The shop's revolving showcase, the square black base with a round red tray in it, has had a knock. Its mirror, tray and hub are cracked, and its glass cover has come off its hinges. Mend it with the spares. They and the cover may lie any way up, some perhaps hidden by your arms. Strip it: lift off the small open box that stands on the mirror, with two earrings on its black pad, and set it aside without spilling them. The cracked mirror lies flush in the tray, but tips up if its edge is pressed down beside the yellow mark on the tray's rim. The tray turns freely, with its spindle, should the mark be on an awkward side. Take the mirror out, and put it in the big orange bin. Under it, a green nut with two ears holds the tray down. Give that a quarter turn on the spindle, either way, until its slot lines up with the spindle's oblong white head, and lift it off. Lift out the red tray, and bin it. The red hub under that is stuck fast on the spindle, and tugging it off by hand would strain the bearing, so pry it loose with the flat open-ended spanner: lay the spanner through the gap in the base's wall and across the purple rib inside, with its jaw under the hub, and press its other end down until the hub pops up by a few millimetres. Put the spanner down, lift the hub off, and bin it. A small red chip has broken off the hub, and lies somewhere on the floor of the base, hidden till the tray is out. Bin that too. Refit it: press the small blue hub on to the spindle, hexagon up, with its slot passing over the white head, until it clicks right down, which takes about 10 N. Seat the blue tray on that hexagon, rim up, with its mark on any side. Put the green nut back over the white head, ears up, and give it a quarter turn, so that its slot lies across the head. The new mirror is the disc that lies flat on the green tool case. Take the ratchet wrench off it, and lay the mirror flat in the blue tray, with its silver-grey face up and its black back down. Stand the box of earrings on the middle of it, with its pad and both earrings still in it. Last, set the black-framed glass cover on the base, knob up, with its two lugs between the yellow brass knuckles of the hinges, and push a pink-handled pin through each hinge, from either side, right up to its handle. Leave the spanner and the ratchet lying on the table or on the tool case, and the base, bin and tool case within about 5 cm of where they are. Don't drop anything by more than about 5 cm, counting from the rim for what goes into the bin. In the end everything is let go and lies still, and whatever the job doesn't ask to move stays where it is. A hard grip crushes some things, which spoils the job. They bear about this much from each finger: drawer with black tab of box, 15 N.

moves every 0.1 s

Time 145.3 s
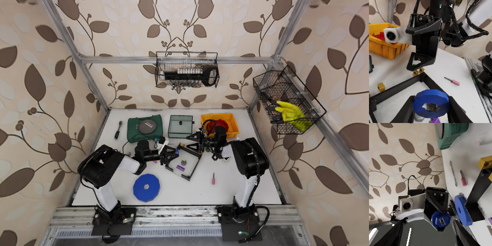C550 R501680370400505502504597477067 L490687358598512516519467408041

R499488469499488504500 L506473495511503487490
R500490475500490503500 L503475497510503491490
R501491479501492503500 L502482497508503494490
R501492482501493502500 L502487497506503496490
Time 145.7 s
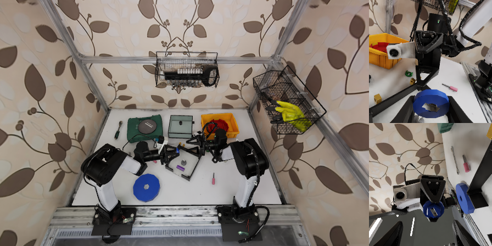C550 R501679363400502493504597475067 L491683357599505516517470406041

R501493485501494501500 L502489497506502496490
R501495486500495501500 L502490498505502497490
R501495487500496501500 L502493499504501498490
R501495486499496501500 L502496499
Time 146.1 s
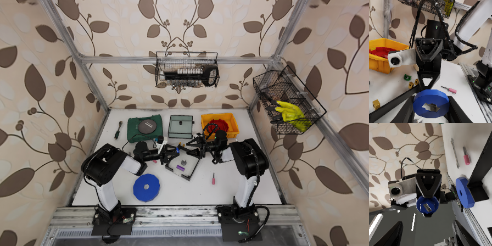C550 R501680360401501488504596474067 L491680357599502514515473405041

R500495489500496501500 L502498500
R500495493
R501495495
R501497497
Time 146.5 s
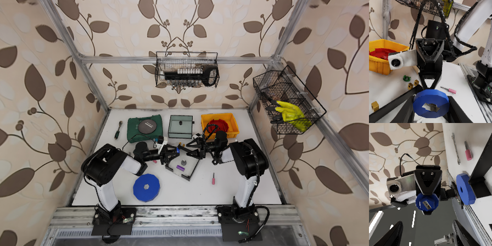C550 R501679358401500485504596474067 L492680356599502514514474405041

R501497498
R501498498
R501498499
R501498499
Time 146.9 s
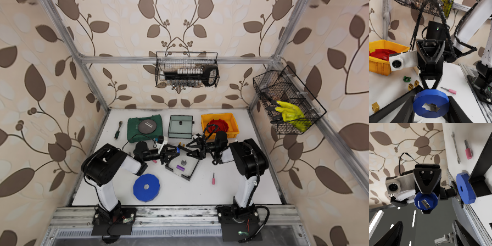C550 R501679358401500485504596473067 L492680357599502514514474404041

R500498500
R500498500
R500498500
R500498500
R500498500
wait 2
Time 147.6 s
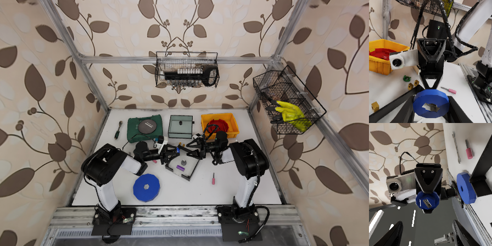C550 R501678357401500485504596474067 L492680357599502514514474405041

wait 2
R490499499
R481498498
R476498497499501500500
R481498501
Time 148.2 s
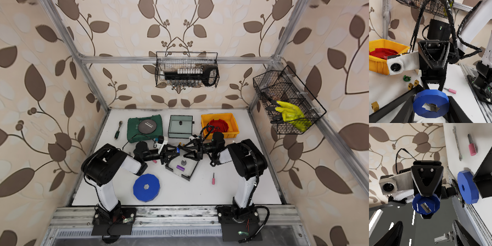C550 R497678355402500482505596473067 L492680357599502514514473405041

R485498504500503500500
R487498506500503500500
R487498505
R489498506
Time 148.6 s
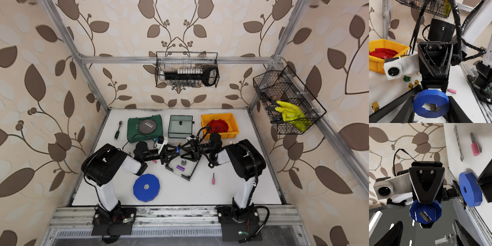C550 R493678354401500483505596473067 L492680357599502514514474405041

R490498507
R490499507
R489500506
R490500506
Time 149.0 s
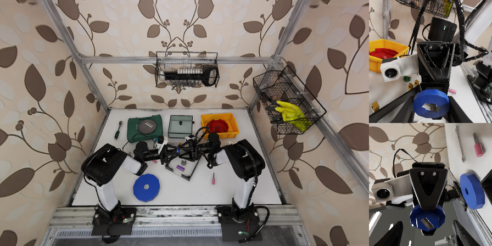C550 R490677354401500483505596474067 L492680357599502514514474405041

R491501506
R493502507
R495502507
R496502507
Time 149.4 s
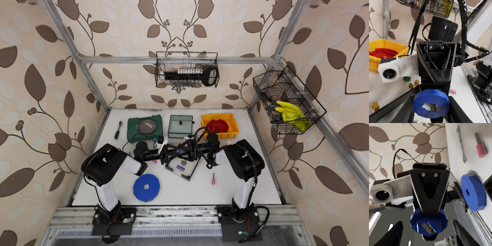C550 R489677354401500484504596474067 L492680357599502514514474405041

R497503507
R497503506
R497503506
R497503505
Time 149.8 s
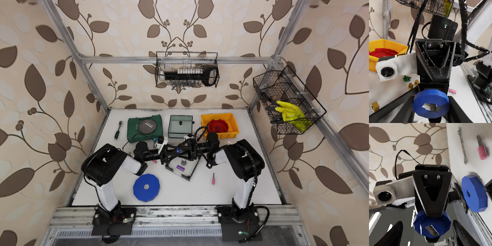C550 R488676355401500484504597475067 L492680357599502514514474405041

R498505503
R499505502
R499504501
hold
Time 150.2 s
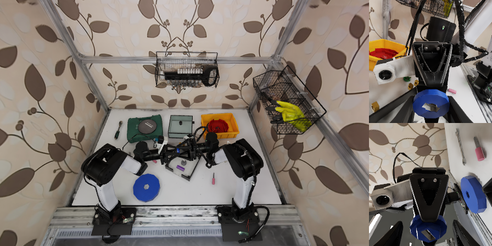C550 R488678355401500485505596473067 L492680357599502514514474405041

hold
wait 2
R500499499501500500491
R500499499501500500491
R500499499501500500482
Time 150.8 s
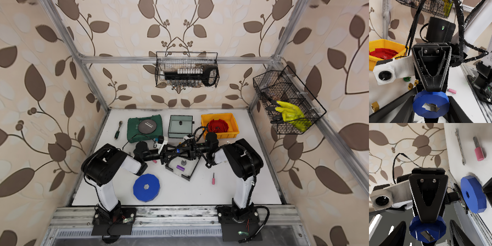C550 R488678355401501485505596472056 L492680357599502514514474405041

R500499500501500501482
R501499500501500501482
R501499500501500501482
R501499500501500501482
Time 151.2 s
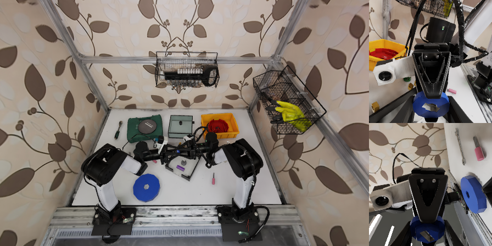C550 R488678355401501485505596472041 L492680357599502514514474405041

R500499500501500501482
R501499500501500500491
R501499499501500500491
R500499499501500500491
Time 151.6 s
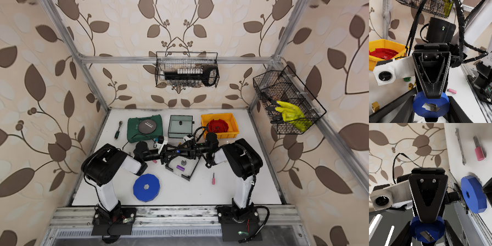C550 R488678355401500485505596472041 L492680357599502514514474405041

R500499499
R500499500
R501499500
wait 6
L500500500500500499521
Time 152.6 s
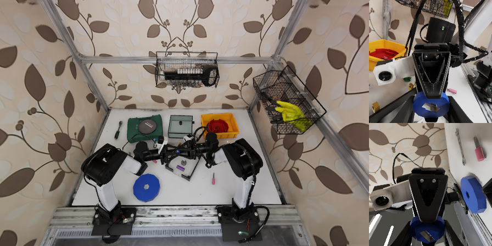C550 R488678355401500485505596473041 L492680357599502514514474404044

L500500500500500499521
L499500500500500500515
hold
L499498500
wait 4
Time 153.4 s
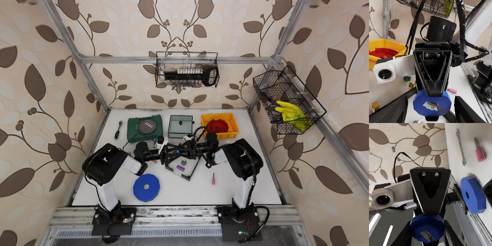C550 R488678355401500485504596474041 L492681357599502514514474405061

L500498500
L494498499
L488498498
L479499496
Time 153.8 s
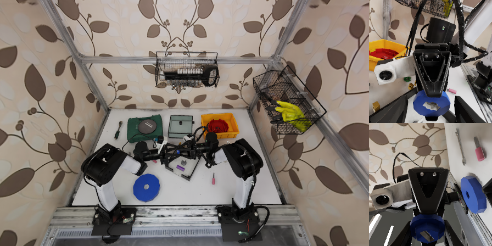C550 R488678355401500485505596473041 L491680357599502514514474405061

L472501493
R503500500 L465502491
R507499501 L461500488
R497499513500505497490 L475497488497502501500
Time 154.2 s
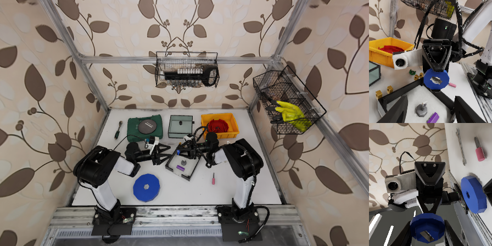C550 R488678356401500485505596473041 L479680357598503518518472406061

R487499525500509494490 L490494487492501503500
R479500532501511493490 L503494488488501505500
R473504537502513488490 L507502487482499509500
R471513536502514484490 L508512490477496512500
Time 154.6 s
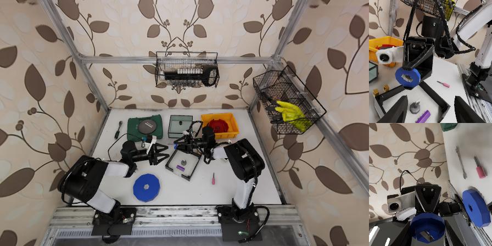C550 R484676364400505494507596473041 L478675354598505517517468407061

R479515526501511486490 L506516495481496511500
R483519522502510483490 L506519495481494513506
R485523519502509479490 L505522494479493515506
R484523517504508476490 L506521488479493518505
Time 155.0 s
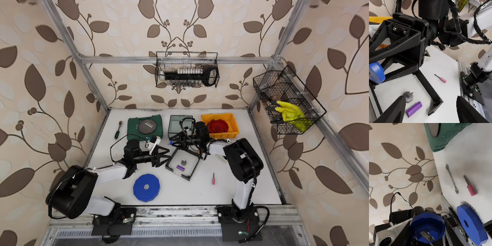C550 R477680373403523506521594473041 L481677350596521519527452416067

R485524513506506474490 L504519486480494520500
R491529507505504472490 L501524483481494523500
R496532503505502471490 L498530480480494525500
R501532499505499470490 L494533476482494526500
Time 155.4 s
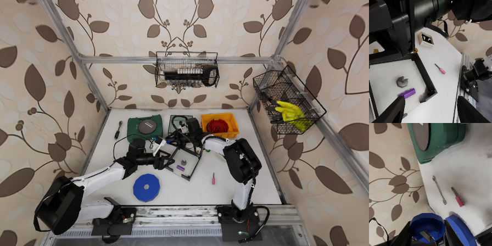C550 R473683375410542512539589477041 L483679346591538518538446425068

R504533496505497470490 L490533474483495527500
R507533492504495470490 L486531473485496528500
R509535489503494470490 L484528473487496528500
R512535486502492469490 L481526471489497528500
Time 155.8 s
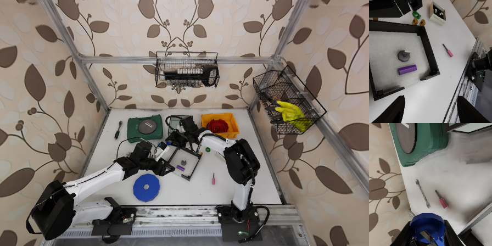C550 R474687374425564514563577486041 L481687336576564513555447435068

R514535484501491469490 L478526470490498529500
R517532482501489470490 L474524471491499529500
R519529481501488470490 L472522472492499529500
R521526479500487471490 L468520472493500530500
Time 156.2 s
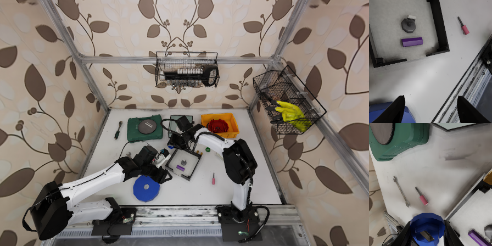C550 R478690370442581511581559495041 L476693327557582506566459437068

R522524479500486471490 L466518472494500530500
R524522478499485471490 L463515474495501530500
R525520477499484471490 L461514475496502530500
R527517477498484472490 L458512478497503530500
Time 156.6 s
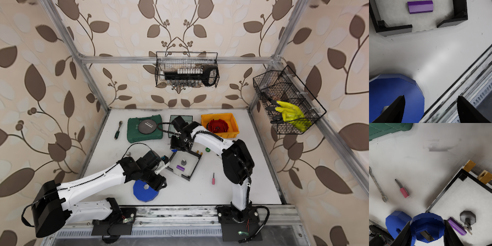C550 R483692365461592508592539507041 L468696319535594502572474436068

R528516476498483472490 L457511479497503531500
R530513476497482473490 L456511482498504531500
R530511477497482473490 L457511484499505531500
R524511482496486479490 L465508489499503524500
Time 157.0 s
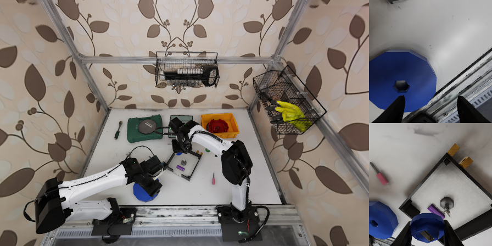C550 R490692360480598504596519521041 L458698314512599500572491431068

R522510484496487480490 L475505494499502517500
R521510485496488481490 L484502498499500510500
R519509485496488482490 L490502498499500507500
R516509487496490485490 L492502498499500506500
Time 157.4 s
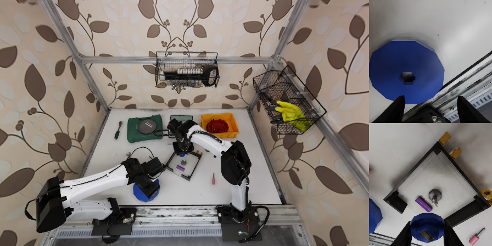C550 R495691357492600504595507530041 L455698313504600500572497431068

R511512490496493489490 L493502498499500506500
R508516493496495491490 L494502498499500505500
R505519495496496493490 L496501499499500503500
R504521494496497494490 L498501499
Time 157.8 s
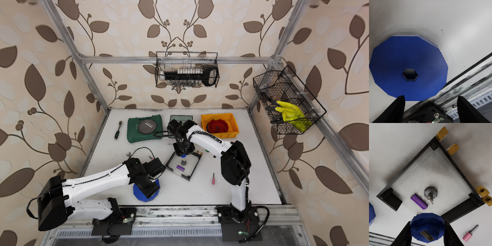C550 R496691357495600503594504533041 L453699313500600499572499431068

R504524494496497494490
R504523494496498494490
R502520495496498494490
R502517496496498495490
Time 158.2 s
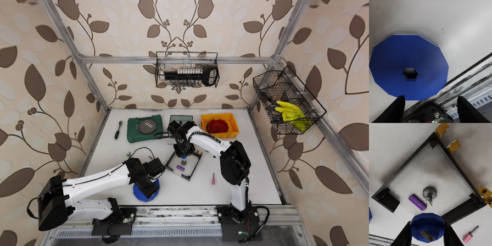C550 R497694356496600503594503534041 L453699313500600499572499431068

R502516495496498495490
R502515495496498495490
R503515494496498495490
R503513495497498495490
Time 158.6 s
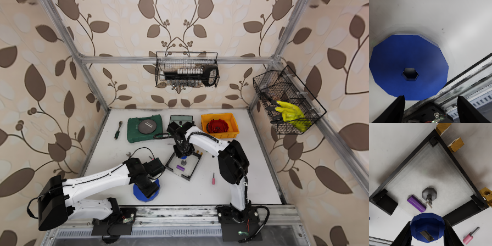C550 R497696356498600501594501534041 L453699313500600499572499431068

R502508496498498497490
R502503497
R502500498
R502500499
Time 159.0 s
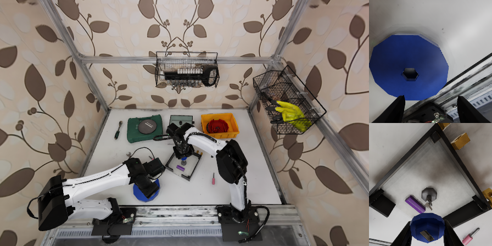C550 R497698355500600500593500536041 L453699313500600499572499431068

hold
hold
R502504500501503499490 L506513504501500498500
R503509501501505499490 L511524507502500496500
R503511501502507500490 L513532508503500495500
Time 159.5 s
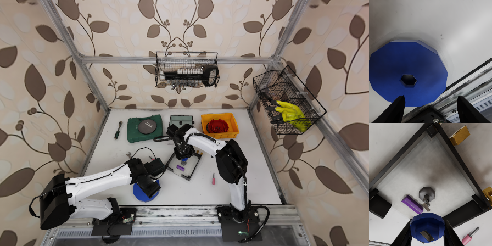C550 R498699355501600499594499535041 L455700314501600500572499431068

R500507504503506501490 L508527505502500496500
R498504505503505502490 L502521501501500499500
R496501506503504503490 L496516498499500501500
R496502505503503502490 L490517494497500504500
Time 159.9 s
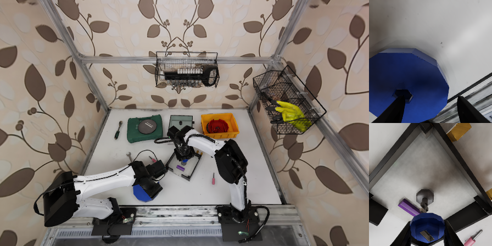C550 R499702354502600500595498532041 L456707315502600501572499431068

R497501505502503502490 L488514493497501504500
R495502503502502502490 L491510494498501503500
R494504501502502502490 L493507496
R494504500502502502490 L494506497
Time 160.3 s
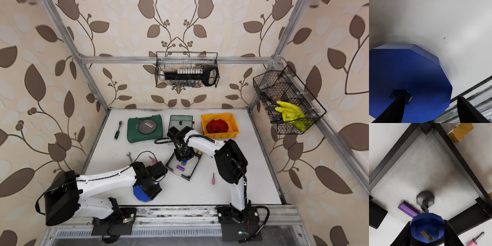C550 R498704354502600500595498532041 L455709314501600499572499431068

R495503500 L494509497
R495501502502502502490 L494512496
R496500503502502502490 L495513497
R496499504502502502490 L497512498
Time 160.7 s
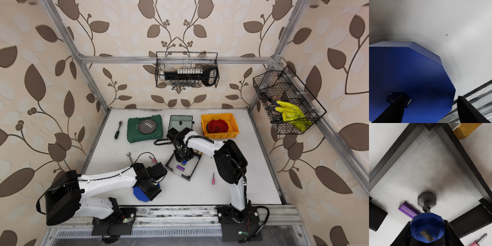C550 R498705354502600501595498532041 L454711313500600499572499431068

R497499503 L498509499
R497498503 L497506499
R497498502 L497504499
R497498502 L496504498
